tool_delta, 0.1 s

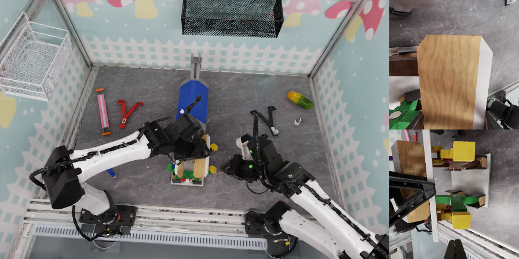R 107 762 283, -67 68 29, 70 71 -7, 0. L 33 781 342, 55 82 13, 83 -55 -9, 55. Camera 944, 1 87 49, 100 -1 0

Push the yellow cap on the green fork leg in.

R500500500 L497493503502498500459
